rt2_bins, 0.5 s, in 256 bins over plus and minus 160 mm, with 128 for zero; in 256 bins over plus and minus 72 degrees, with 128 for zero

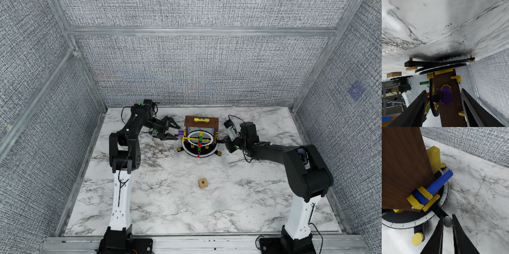R 468 -119 62, 64 45 -62, 58 -81 1, 16. L 492 127 84, -2 -83 -56, 98 -14 16, 61. Camera -119 60 885, 63 0 -78, -1 -100 0

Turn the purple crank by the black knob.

0 96 118 92 122 146 128 148 125 130 126 126 112 129 103
